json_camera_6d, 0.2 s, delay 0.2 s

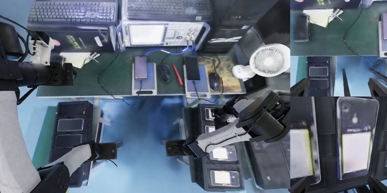R 439 167 808, 11 54 84, -6 84 -53, 91. L -294 -79 451, -4 -18 98, 100 0 5, 92. Camera 997, 2 -30 -95
{"right": {"position": [0.439, 0.167, 0.808], "rotation": [0.992, -0.009, -0.126, -0.060, 0.845, -0.532], "gripper": 0.091}, "left": {"position": [-0.294, -0.079, 0.451], "rotation": [0.009, -0.984, -0.179, 0.999, 0.001, 0.045], "gripper": 0.092}}

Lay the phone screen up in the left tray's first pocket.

{"right": {"position": [0.453, 0.147, 0.812], "rotation": [0.985, -0.007, -0.170, -0.072, 0.889, -0.453], "gripper": 0.092}, "left": {"position": [-0.294, -0.079, 0.451], "rotation": [0.009, -0.984, -0.179, 0.999, 0.001, 0.045], "gripper": 0.092}}
